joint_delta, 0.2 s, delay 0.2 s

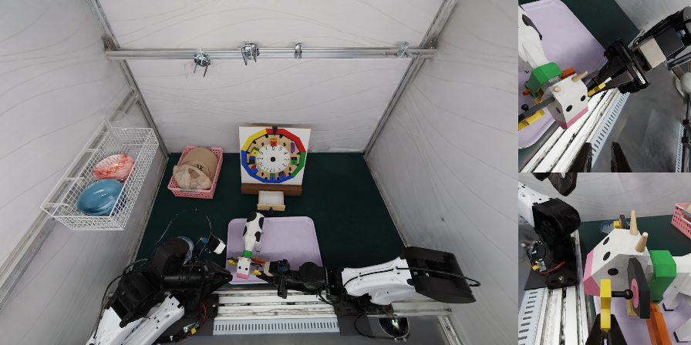R joints 86 74 18 42 6 -2, 62 56 137, 21 94 -27, 98 -21 1, 5. L joints -36 19 44 -65 36 -12, 41 153 222, 14 -83 -54, -68 -47 56, 14. Camera -121 64 881, 64 -1 -77, -2 -100 0

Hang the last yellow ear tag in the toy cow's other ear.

R485497499497482495495 L500500500500500500499
